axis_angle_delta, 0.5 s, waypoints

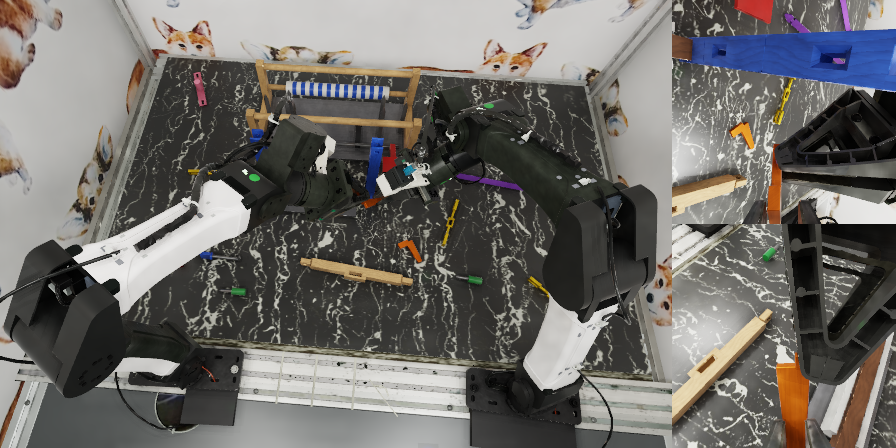R 307 -24 151, -29 76 -58, 84 49 23, 11. L 293 15 176, 27 -72 -64, 16 -62 77, 19. Camera -33 35 801, 40 3 -92, 8 -100 1

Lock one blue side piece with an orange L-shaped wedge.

right position: 0.0 0.0 0.0; rotation: -0.47 0.80 0.37 0.1; gripper: 0.0
left position: 0.3 0.2 -0.4; rotation: 0.36 -0.66 0.66 1.5; gripper: 1.8
